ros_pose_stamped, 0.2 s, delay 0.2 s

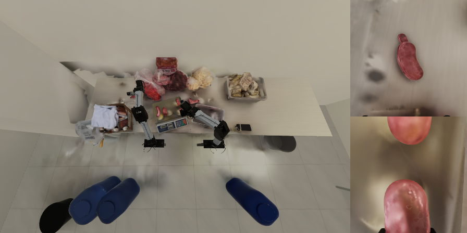R 306 15 131, 30 31 -90, 39 -90 -18, 36. L 517 517 120, 24 60 -76, 90 15 40, 65. Camera -30 58 1085, 29 3 -96, 1 -100 -3
right_pose: {position: {x: 0.3058, y: 0.0152, z: 0.1313}, orientation: {x: -0.959, y: -0.177, z: -0.181, w: 0.129}}
right_gripper: {position: 0.0361}
left_pose: {position: {x: 0.5167, y: 0.5171, z: 0.1205}, orientation: {x: -0.560, y: -0.754, z: -0.331, w: 0.088}}
left_gripper: {position: 0.0647}

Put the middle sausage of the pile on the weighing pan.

right_pose: {position: {x: 0.3215, y: 0.0173, z: 0.1543}, orientation: {x: -0.950, y: -0.159, z: -0.226, w: 0.144}}
right_gripper: {position: 0.0314}
left_gripper: {position: 0.0657}
